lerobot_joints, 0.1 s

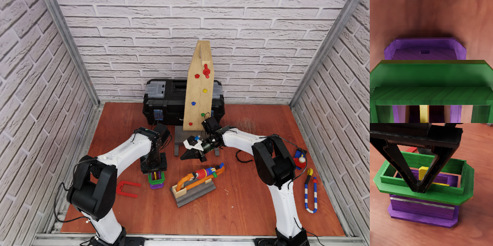R joints 30 129 91 -31 -68 -69, 330 64 93, -34 88 -34, 93 37 3, 0. L joints -24 98 70 -63 0 -36, 274 182 75, -1 0 -100, 19 -98 0, 48. Camera -116 65 887, 63 -1 -78, 1 -100 1
{"right_j1.pos": 30.2, "right_j2.pos": 128.7, "right_j3.pos": 91.4, "right_j4.pos": -31.1, "right_j5.pos": -68.3, "right_j6.pos": -69.3, "right_grip.pos": 0, "left_j1.pos": -24.0, "left_j2.pos": 97.7, "left_j3.pos": 70.2, "left_j4.pos": -62.7, "left_j5.pos": -0.1, "left_j6.pos": -35.5, "left_grip.pos": 52}

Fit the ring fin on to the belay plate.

{"right_j1.pos": 30.2, "right_j2.pos": 128.7, "right_j3.pos": 91.4, "right_j4.pos": -31.1, "right_j5.pos": -68.3, "right_j6.pos": -69.3, "right_grip.pos": 0, "left_j1.pos": -23.9, "left_j2.pos": 97.3, "left_j3.pos": 69.5, "left_j4.pos": -62.5, "left_j5.pos": -0.5, "left_j6.pos": -35.5, "left_grip.pos": 45}
